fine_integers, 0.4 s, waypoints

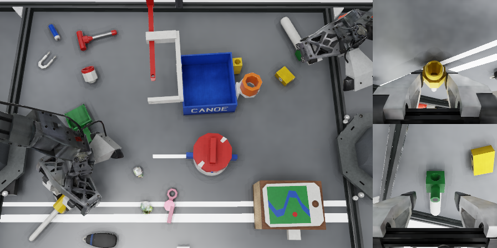R 258 -324 69, 29 12 -95, -39 92 0, 54. L -106 273 18, -43 38 -82, -66 -75 0, 28. Camera -158 -16 821, 29 1 -96, 0 -100 -1
25787,-32389,6922,-5663,27697,859,5440,-10575,27312,1817,-26331,9907,8182,2765

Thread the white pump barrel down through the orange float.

25818,-32365,6928,-5572,27715,782,5564,-10743,27415,2004,-26243,9954,8212,0
